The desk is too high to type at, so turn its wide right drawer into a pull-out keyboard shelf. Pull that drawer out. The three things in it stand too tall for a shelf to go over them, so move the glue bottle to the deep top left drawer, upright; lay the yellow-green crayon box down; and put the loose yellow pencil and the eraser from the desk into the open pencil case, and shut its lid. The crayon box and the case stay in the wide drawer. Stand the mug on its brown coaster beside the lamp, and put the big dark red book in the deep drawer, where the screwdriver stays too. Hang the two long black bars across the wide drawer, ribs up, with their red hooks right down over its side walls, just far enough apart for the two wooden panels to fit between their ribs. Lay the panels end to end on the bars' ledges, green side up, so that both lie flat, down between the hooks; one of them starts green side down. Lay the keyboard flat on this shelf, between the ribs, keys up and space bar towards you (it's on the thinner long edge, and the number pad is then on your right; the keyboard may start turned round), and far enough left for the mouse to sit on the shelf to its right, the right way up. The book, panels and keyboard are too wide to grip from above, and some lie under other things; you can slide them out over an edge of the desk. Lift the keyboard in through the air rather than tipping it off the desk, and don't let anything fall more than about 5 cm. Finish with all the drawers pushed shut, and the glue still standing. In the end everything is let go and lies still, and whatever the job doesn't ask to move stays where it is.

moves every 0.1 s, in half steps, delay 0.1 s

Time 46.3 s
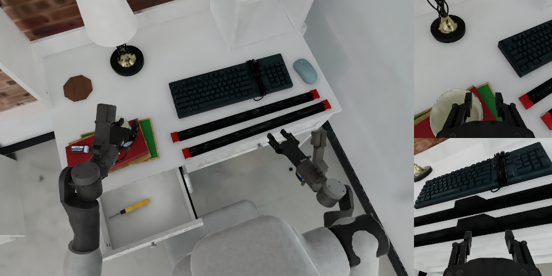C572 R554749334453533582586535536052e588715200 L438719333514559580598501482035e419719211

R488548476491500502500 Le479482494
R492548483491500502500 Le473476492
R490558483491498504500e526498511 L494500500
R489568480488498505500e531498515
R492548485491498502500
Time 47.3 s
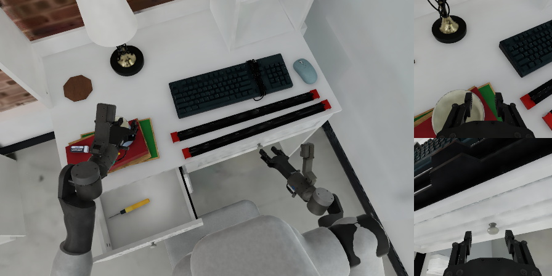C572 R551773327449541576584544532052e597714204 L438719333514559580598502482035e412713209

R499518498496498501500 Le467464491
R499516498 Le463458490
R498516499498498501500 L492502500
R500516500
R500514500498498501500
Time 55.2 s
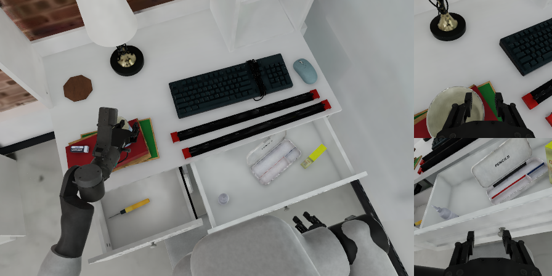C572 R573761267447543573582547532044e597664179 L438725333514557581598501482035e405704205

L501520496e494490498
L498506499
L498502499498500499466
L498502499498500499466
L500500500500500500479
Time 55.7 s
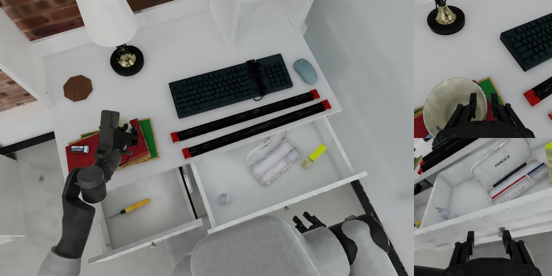C572 R573761267447543573582547532044e597664179 L438728332514559580598501482015e404703204

L500500500500500500492
L500502500500500500492
L500500500500500500492
L500486500
L500472500
L499454502
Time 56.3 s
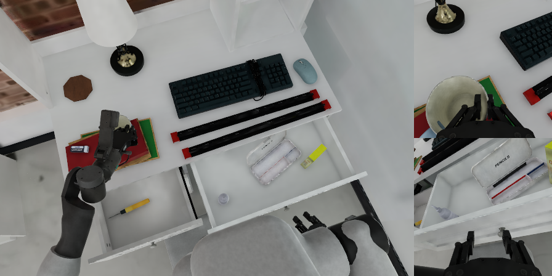C572 R573761267447543573582547532044e597664179 L438728332514560579598500482009e404703205

L499440504
L498458506
L500478506e495490505
L501492502e493490502
L498492501
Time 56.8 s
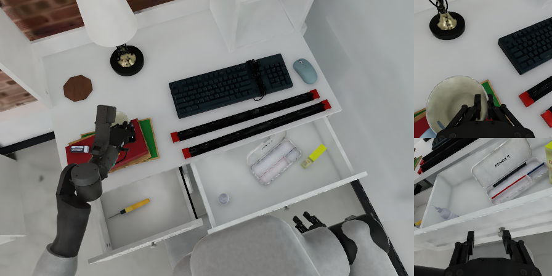C572 R573761267447543573582547532044e597664179 L438721332514560579598500482009e403702206

L499492502
L499492502
L499494502
L499496502
hold
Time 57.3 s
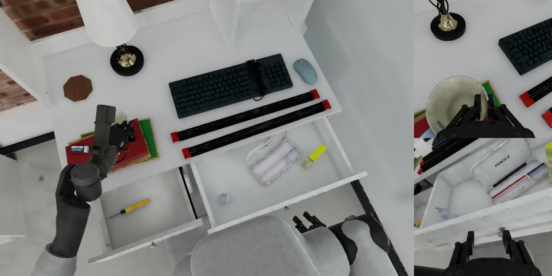C572 R573761267447543573582547532044e597664179 L438720332514559579598501482009e403701207

hold
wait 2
R475492501502486501500 L482500518
R452486501504474501500 L464502538498500499492
R445484505504472499474 L449502550496496499492
R448484508502474499474 L446502551
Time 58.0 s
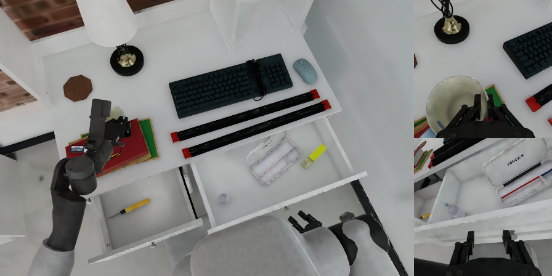C572 R567759267439542567578546542040e600665180 L433720337514560579598500482009e402700210

R449484511502474499484 L446502553e491478539
R469490508502484501500 L466504534
R470490512504484501500e499522502 L464504533498496499492
R460492516502476499500e501530502 L455506543
R456488525505476497500 L444506551496494499492
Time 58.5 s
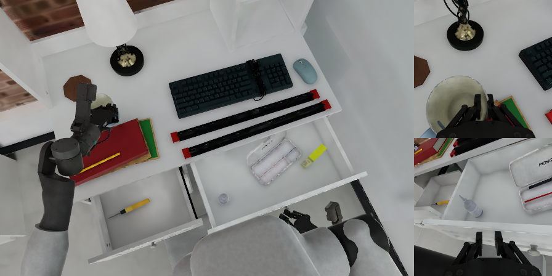C572 R555757269426542553567545559019e604668183 L421721349513561578599499484009e402697219

R472490517505484497500 L464502531
R474492520503484497500 L468504533498496499492
R468496526503478497500e510546515 L456510544498496501492
R463492535505474495500e511560520 L446510551498494501492
R480494528505486497500 L466504532
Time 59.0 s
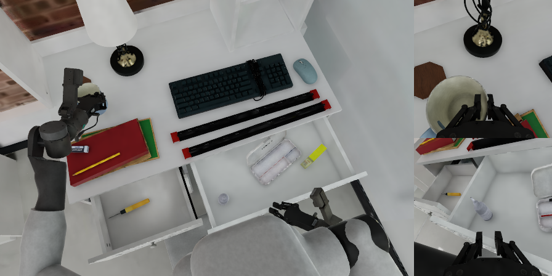C572 R548756274419543540558542570019e608676186 L411722359510562578599500487009e403695228

R482496526505484497500 L468508533498494499492
R481504532504478495500 L456514544498492499492
R478502542508476494500e532560548 L448514552498490501492
R486500527505484495500e513542529 L466508532498494501492
R494504527505486495500 L470510531498494499492
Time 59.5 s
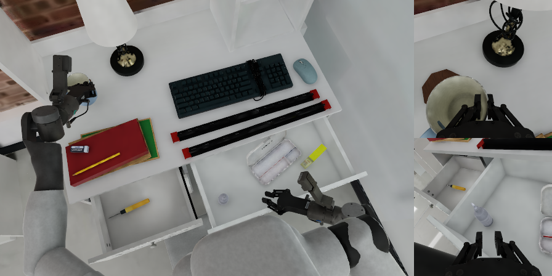C572 R543755281415545528546537581019e615688195 L401725369505563577600500493009e406691239

R495510534506480493500 L459516542498490499492
R495512540508476492500 L450520550498488501492
R497506526505484495500 L468512533498492501492
R502510523505484495500 L469518529498490501492
R505516528507478491500 L460528539499488502492
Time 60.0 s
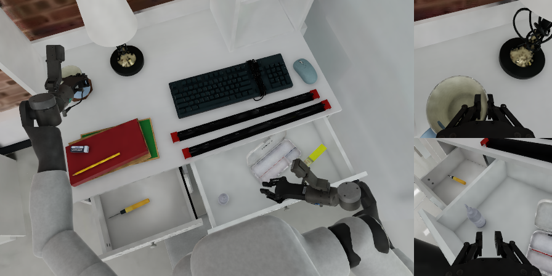C572 R542757289414549517535530589019e621696208 L392728379498564577600501501009e412687250

R506518537509476490500 L457534542499486502492
R512522539511472491500 L473536523498492501492
R519528543514468487500 L490540506
R524530542515466485500 L497526497
R525530538515466485500 L499512498
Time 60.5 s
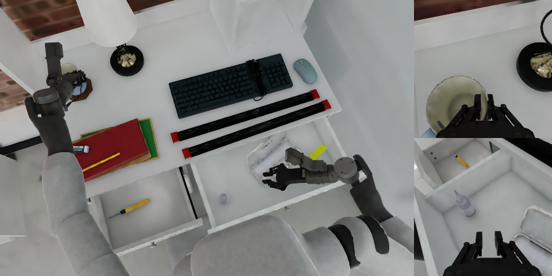C572 R545762298417556500513519597019e628701227 L385736385492564576600503508009e420683261

R528532535515466485500e529480597 L501506498500500500520
R530532533516466486500e527472597 L501504498500500500520
R534536528515466485500 L501488498500500500516
R532536526513466485500 L499476496
R530534527515466485500 L499452498
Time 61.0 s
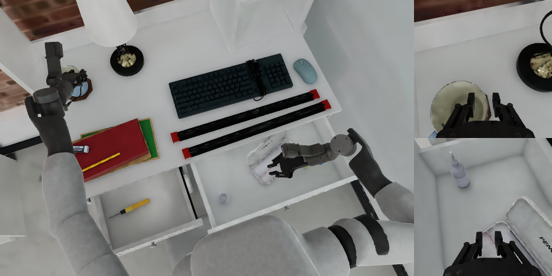C572 R552771306428567484483505598019e633698250 L385734385492564576600503508027e420683260

R530532527515466485500e501478569 L500438500
R528534525515468485500e500478566 L500458500
R533536522513468483500 L500486500
R518520511507480490500 L499504498
R509516513507484491500 L499506498
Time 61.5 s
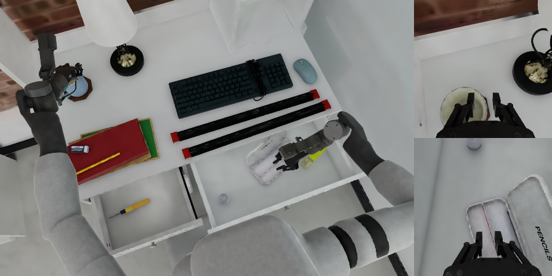C572 R560779312444578474456498590019e632696264 L385725385492564577600503508028e417681259

R513522512507478490500e491492539 L499506498
R513520514507480491500e492488543 L499504498
R514512510504488493500 L501504498
R509512507502490494500 L501504498
R506512508502488494500
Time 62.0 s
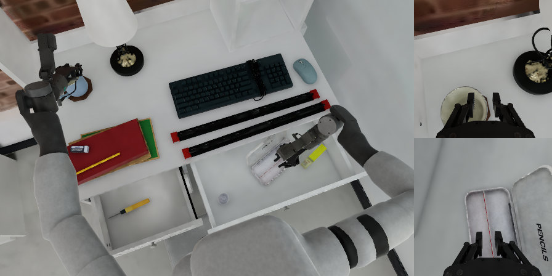C572 R563783315453584471443497582019e630696271 L385725385492564577600503508028e417681259

R504512507502490494500e492490527
R504512507502490494500e496484530
R510512507502488494500
R508512508502490494500
R505510505501492496500
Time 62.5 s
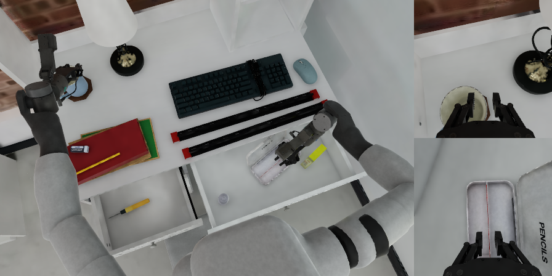C572 R564785317461586468436499576019e627695276 L385725385492564576600503508028e417681259

R501504502e501488513
Re504486509
R506502500
R502502499
R502502499
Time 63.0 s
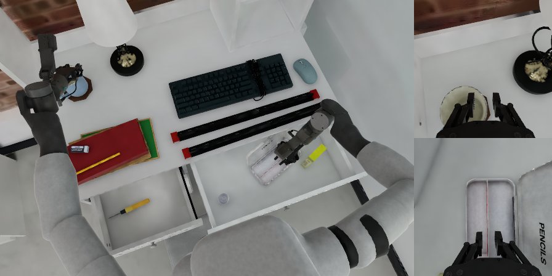C572 R564786317462587468434499575019e627695278 L385725385492564576600503508028e417681258

hold
hold
L521504485494508498500
L544508471488516497500
L554510463488520497532
L557512460488522497532
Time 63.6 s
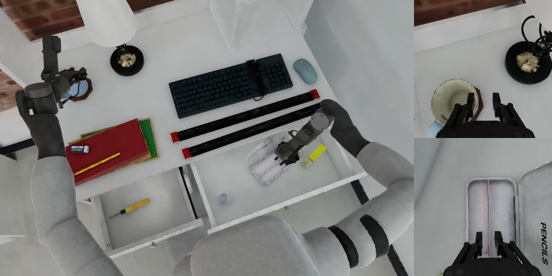C572 R565786317462587467433499575019e627695278 L391727381499568573600502501033e414682256

L558514456488522497520
L534508474494512498505
L534508474496512499500
L546510461492518498500
L555512453492522498500
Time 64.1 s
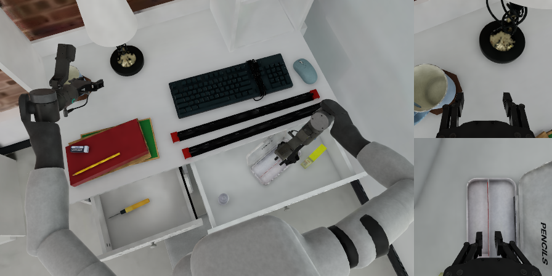C572 R565786317462587467433499575019e627695278 L403729372511573567599498485059e409684249

L533508472496512499500
L533510470496512499500
L547510459494518498500
L555514451494520498500
L533508470498512501500
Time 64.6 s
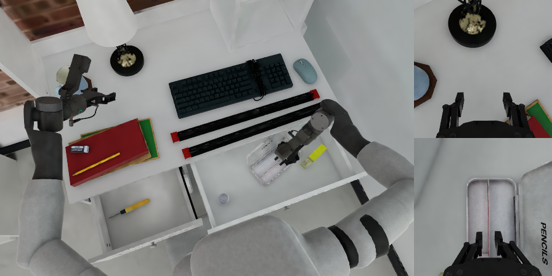C572 R565786317462587467433499575019e627695278 L416732361523576560595496469059e405685242

L534510468498512501500
L545510457496516501500
L556514449496520501500
L535508470498512499500
L533510470498512499500
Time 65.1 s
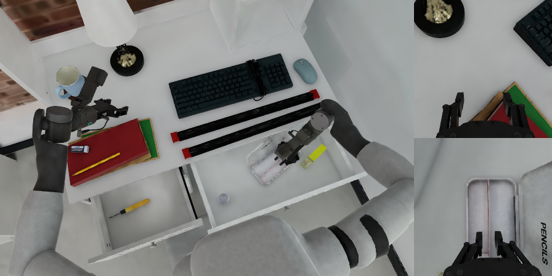C572 R565786317462587467433499575019e627695278 L426734352529578555591495458059e402686235

L543512458498516501500
L554514449498520501500
L534508468498512501500
L531510469498510501500
L545512459499516504500
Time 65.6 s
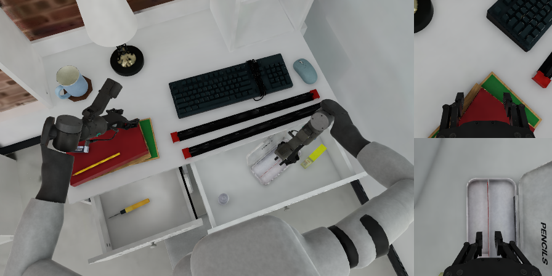C572 R565786317462587467433499575019e627695278 L435736343535579550585495448059e400686231

L553516451499518504500
L533508470499512502500
L533510470499512502500
L545512459499514504500
L556516449497518503500
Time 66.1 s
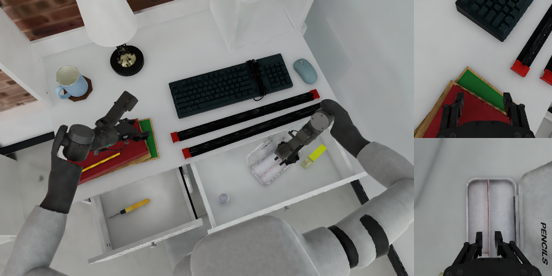C572 R565786317462587467433499575019e627695278 L447739332539581544577497437059e399686226

L531510469498510501500
L533510470499510502500
L544514461499514504500
L555516451499518504500
L533510470499510502500
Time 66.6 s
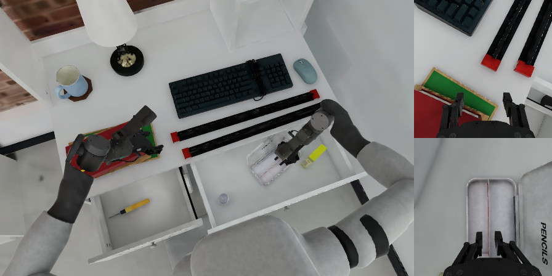C572 R565786317462587467433499575019e627695278 L458742322542582538569498428059e398687224

L533512470499510502500
L544516461499512504500e499496498
L555518453499516504500e498496499
L533508472499510504500
L532508474499510504500
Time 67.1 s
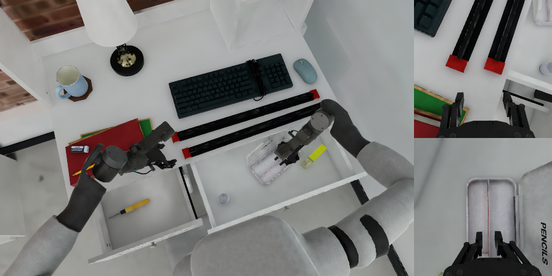C572 R565786317462587467433499575019e627695278 L468746313544584533562498422059e398687223

L545514465501512504500
L556518456499514502500
L535512470499510502500
L535514472499510502500
L547520465499512502500
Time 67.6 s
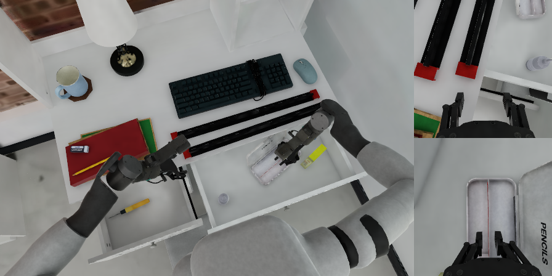C572 R565786317462587467433499575019e627695278 L477749305544585529555500416059e399689223

L559524454499514502500
L537514471499508502500
L537516471498508499500
L545522465500510500500e506506514
L557526454499514502500e510510517
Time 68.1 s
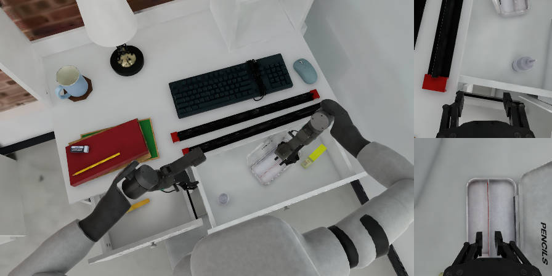C572 R565786317462587467433499575019e627695278 L489755296546586525547500412059e401693225

L535514472499510502500
L536514477500508500500
L545526467500508500500
L553528459499510498500
L537518471499508498500
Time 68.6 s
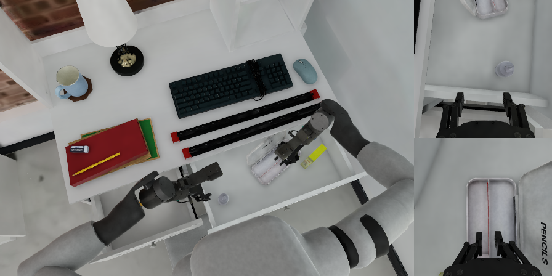C572 R565786317462587467433499575019e627695278 L499760288547586521540500408059e403696228

L529516479501506498500
L528518481502506499500e506502510
L527516478e505500512
L520510487500504500500
L517508490
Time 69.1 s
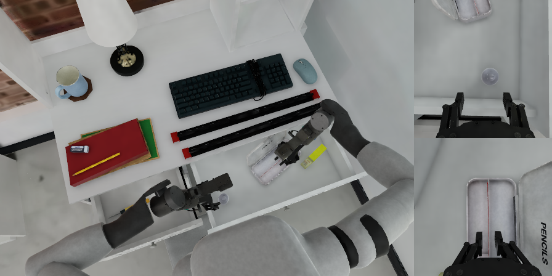C572 R565786317462587467433499575019e627695278 L506764283549585519536500407059e405698229

L512508493501502498500
L511508491
L510508493500502500500
L510508493e501496511
L510508493502504501500e501494511
